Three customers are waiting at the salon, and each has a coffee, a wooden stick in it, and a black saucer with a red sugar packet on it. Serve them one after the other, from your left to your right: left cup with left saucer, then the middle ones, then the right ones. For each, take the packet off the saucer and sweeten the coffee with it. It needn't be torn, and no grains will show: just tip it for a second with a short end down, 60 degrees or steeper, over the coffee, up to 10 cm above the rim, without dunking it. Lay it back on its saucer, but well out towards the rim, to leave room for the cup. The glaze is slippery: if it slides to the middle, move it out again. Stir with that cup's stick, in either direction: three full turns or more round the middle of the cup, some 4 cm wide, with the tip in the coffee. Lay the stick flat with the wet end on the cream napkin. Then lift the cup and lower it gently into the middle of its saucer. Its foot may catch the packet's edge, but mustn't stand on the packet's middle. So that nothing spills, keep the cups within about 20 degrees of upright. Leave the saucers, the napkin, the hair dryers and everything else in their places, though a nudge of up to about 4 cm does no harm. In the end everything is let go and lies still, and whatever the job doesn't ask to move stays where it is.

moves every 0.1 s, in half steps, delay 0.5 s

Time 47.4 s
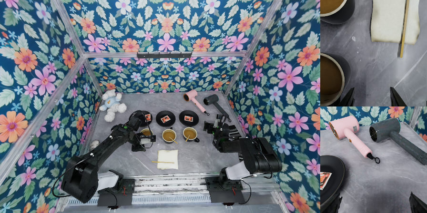C550 R597699376508541591599504490097 L479694329539592504507501400048

L452498532492488517500
L459498521491490515500
L466498514491492513500
L472498512491494513500
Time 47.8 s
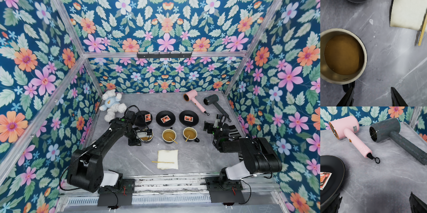C550 R597699376508541591599504490097 L470693338531595506515501401049

L475500509492496510500
L476500508492496510500
L478500507492496510500
L479498508492496510500
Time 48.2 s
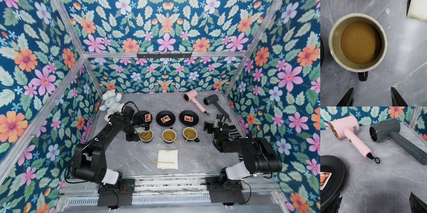C550 R597699376508541591599504490097 L465693344526596507520502402049

L481498507492496510500
L482500502493496507500
L485502495493496507500
L487504494492498505500
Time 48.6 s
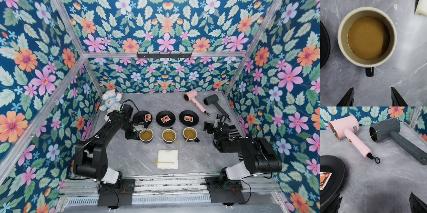C550 R597699376508541591599504490097 L463692346524597507522502403049

L489504493492498505500
L489504493492498505500
L491502494493498504500
L494500494496498505500
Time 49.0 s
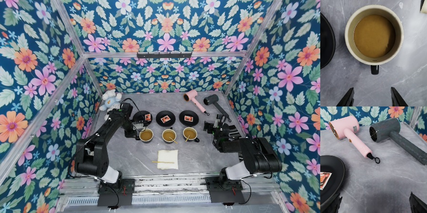C550 R597699376508541591599504490097 L462692348522597508524502403049

L496500498
hold
hold
hold
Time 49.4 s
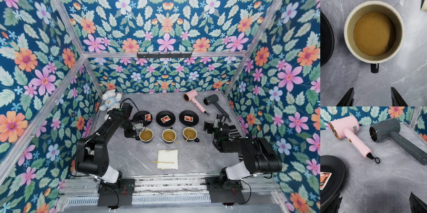C550 R597699376508541591599504490097 L461692348521598506524501403049

hold
hold
L507524512506496499500
L512546523512492497500
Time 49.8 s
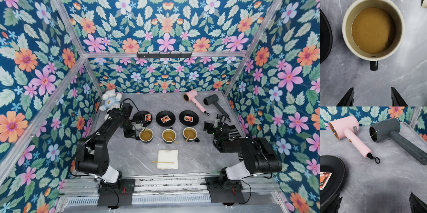C550 R597699376508541591599504490097 L460692348519598505524500403049

L513568518510492496500
L512572511505494497500
L513562509
L511550510504498500500
L509540504
L507534500502500499500
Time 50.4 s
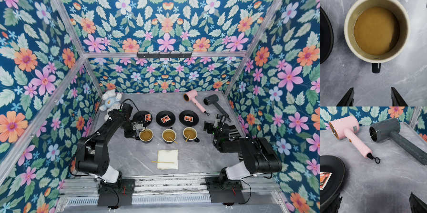C550 R597699376508541591599504490097 L460695349519598507527501404049

L504532495
L506530494498500501500
L505528492
L504528491497500499500
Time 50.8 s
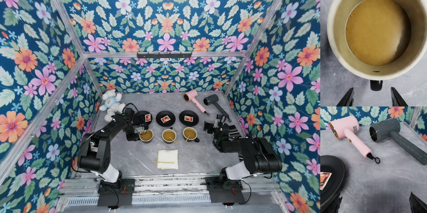C550 R597699376508541591599504490097 L462704349519598507528501404049

L503528489
L503524489
L503518493
L503512493
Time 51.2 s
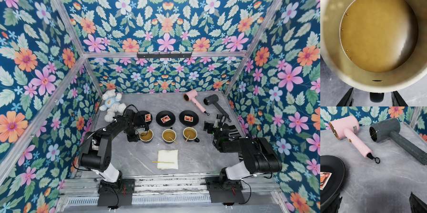C550 R597699376508541591599504490097 L462708349519598507529501404049

L503510493
L503510493
L503510493
L503508493
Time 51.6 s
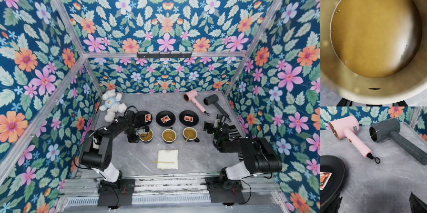C550 R597699376508541591599504490096 L462710348519598506529500404049

L502506496
L503502498
hold
hold
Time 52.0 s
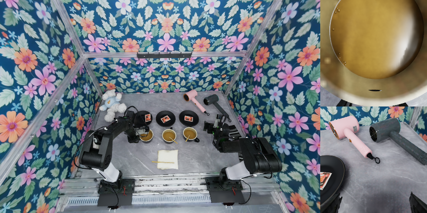C550 R597699376508541591599504490096 L462711348519598506529500404049

hold
hold
L500500500498502501460
L500500500498502501460
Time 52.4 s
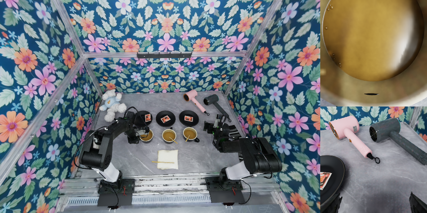C550 R597699376508541591599504490096 L462712347519598506529500404049

L500500500498502501469
L500500500498500501482
L500500500498500501482
L500500500498500501482
L499500491496500500490
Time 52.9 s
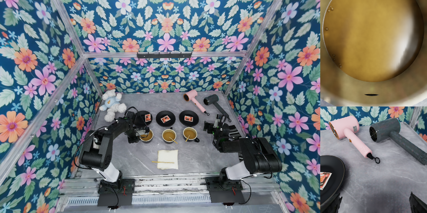C550 R597699376508541591599504490096 L462712348519598506529500404025

L498500482491500501490
L499480487494500501490
L498458489496498500490
L497444495496492500490
L497432507500484500490
L495418545508472497490
L493410575512464497490
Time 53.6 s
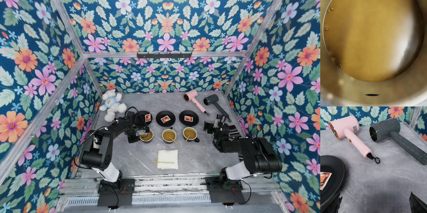C550 R597699376508541591599504490096 L462712347519598505529500404019

L488418595514460496490
L484438599512458497490
L480458581506462499490
L480468578506464499490
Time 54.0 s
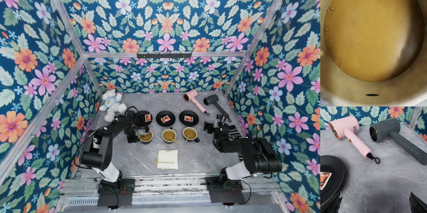C550 R597699376508541591599504490096 L462708345516599498532493405019

L481468587511464498490
L481466594514466496490
L480476600517466497490
L482484596517470497490
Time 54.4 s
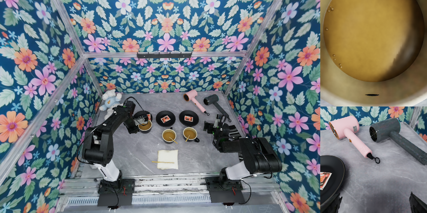C550 R597699376508541591599504490096 L461698358516599505547497412019

L485490585518474498490
L489498568518478498490
L491498557521484499490
L492494552522488498490
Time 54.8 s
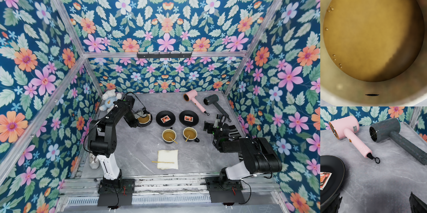C550 R597699376508541591599504490096 L458698369515599506560496420019

L493494545520490497490
L493496535518492498490
L493500526515494498490
L492502521513496499490
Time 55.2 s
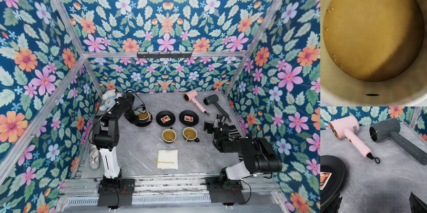C550 R597699376508541591599504490096 L457702376513599506569495427019

L492500524513496499490
L493498526513496499490
L493496526513496499490
L493492526515496498490
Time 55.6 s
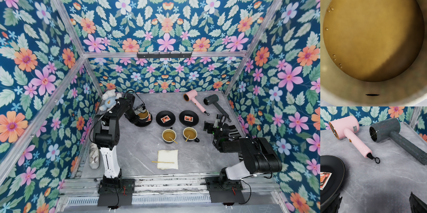C550 R597699376508541591599504490096 L457704378513599509571497429019

L493488526515496498490
L493488526515496498490
L492488524513496499490
L492488524513496499490
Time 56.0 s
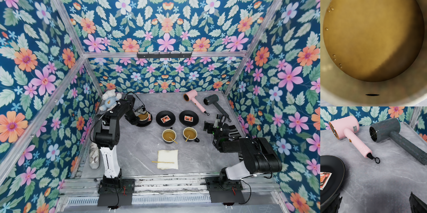C550 R597699376508541591599504490096 L457707377513599507571496429019

L493488526513496499490
L493488523513496499490
L496486519512498500490
L500486514509498499490
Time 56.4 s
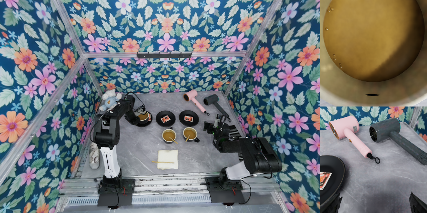C550 R597699376508541591599504490096 L457707378513599507571496429019

L501484509507500500490
L501484506
L501486502
L501486502
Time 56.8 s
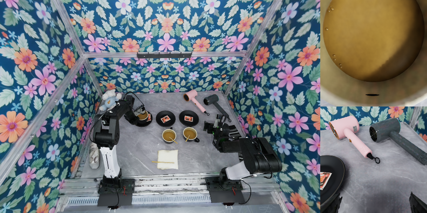C550 R597699376508541591599504490096 L456707379514599510572497430019

L501486502
L503490501
L502496499
hold
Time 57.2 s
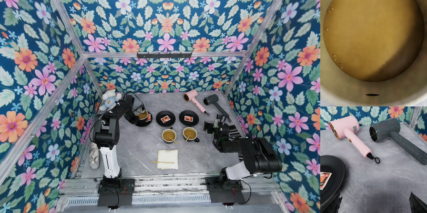C550 R597699376508541591599504490096 L456707380513598512572499431019

hold
hold
L500508500
L501514502
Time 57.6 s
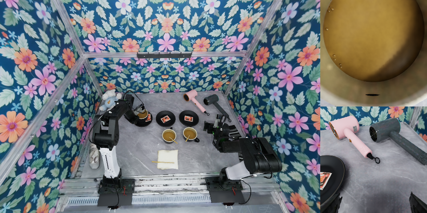C550 R597699376508541591599504490096 L456706381513598514572500431019

L500522500
L499528498
L499534494
L500534493
L501526497
L499524498
L499522498
L500522496
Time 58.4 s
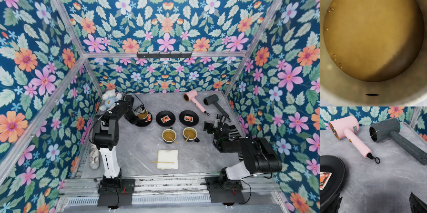C550 R597699376508541591599504490096 L456707380513598514572500431019

L499522487491500501526
L498524478488500500526
L496502474485500502521
L496482467482500502500
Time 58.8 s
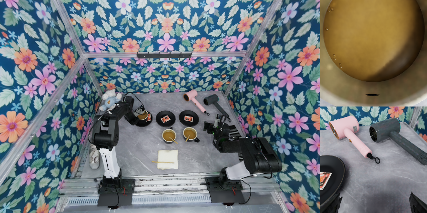C550 R597699376508541591599504490096 L456708380514598515572501431019

L492444472484500501500
L490412480489500502500
L498412482491500501500
L503434475487498501500
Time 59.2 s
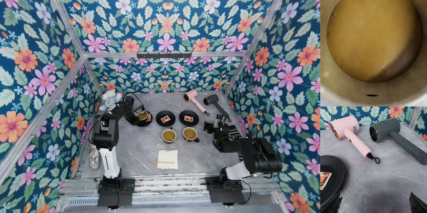C550 R597699376508541591599504490096 L456708381514598516572501431043

L531468474481502500510
L556490479479506501510
L569500485479508501506
L579522491479508501506
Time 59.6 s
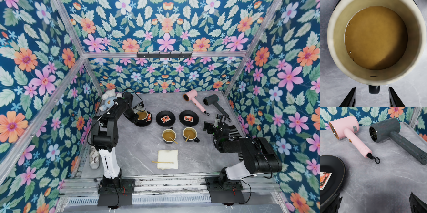C550 R597699376508541591599504490096 L456697382514597518572503431043

L577542492476506503506
L578550493474506504500
L550548490477502505500
L549548491480502506500
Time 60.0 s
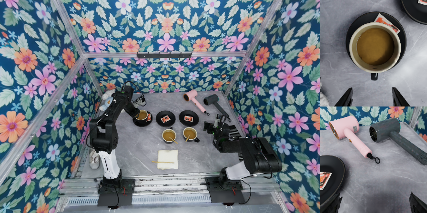C550 R597699376508541591599504490096 L461685384515596523571505430052

L554550492481504507500
L569554502481506507500
L552556496480504510500
L550562490480504510505
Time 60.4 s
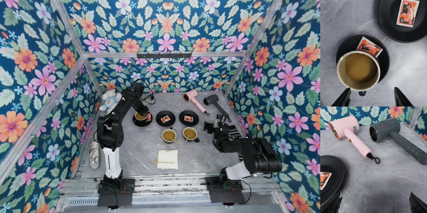C550 R597699376508541591599504490096 L475683386519596521566504425058

L549564491480504510505
L561566500483506511500
L566574504483508511500
L562580497481508512500
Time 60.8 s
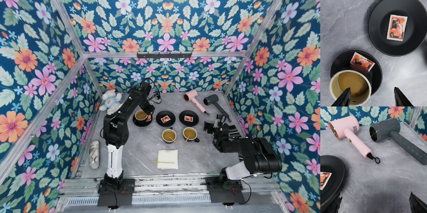C550 R597699376508541591599504490096 L486684389521596521563503423058

L546578495481506512500
L531574493482502513500
L520568490482502513500
L513566487482502513500
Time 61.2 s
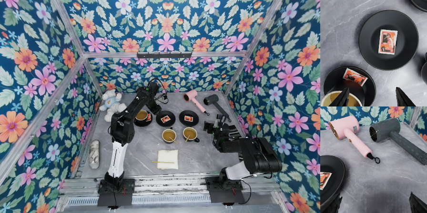C550 R597699376508541591599504490096 L497686391523595520560502420062

L508568486482502513500
L504568483482500513500
L502570485482500513500
L503568486485500514500
